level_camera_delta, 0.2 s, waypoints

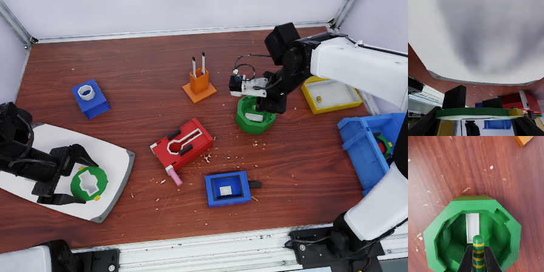R 159 554 369, -22 97 14, 18 -10 98, 11. L -274 542 147, 49 87 -7, 13 0 99, 82. Camera 617, 0 90 44, 100 0 0

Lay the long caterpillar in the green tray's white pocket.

R493496499501498505496 L500500500500500500493
